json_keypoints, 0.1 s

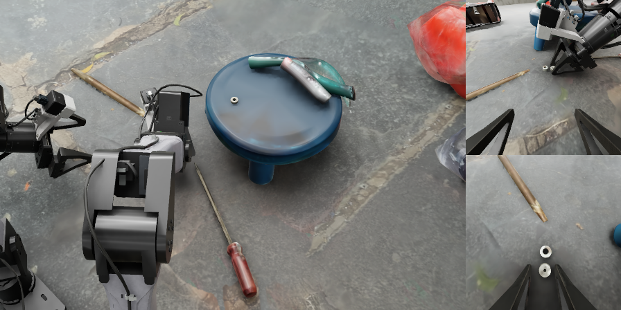R 375 195 14, 29 57 -77, 89 -45 0, 36. L 264 294 58, 78 -42 -46, -48 -88 0, 92. Camera 13 -320 856, 43 38 -82, 66 -75 0
{"right": {"points": [339.5, 126.2, 105.8, 349.5, 207.6, 13.9, 399.5, 182.5, 14.1]}, "left": {"points": [170.2, 345.2, 113.3, 237.0, 245.2, 58.0, 290.6, 343.5, 58.3]}}

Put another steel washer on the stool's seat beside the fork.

{"right": {"points": [339.4, 126.0, 104.7, 364.6, 198.8, 12.2, 382.5, 189.8, 12.1]}, "left": {"points": [170.2, 345.1, 113.4, 237.0, 245.0, 58.3, 290.7, 343.3, 58.6]}}
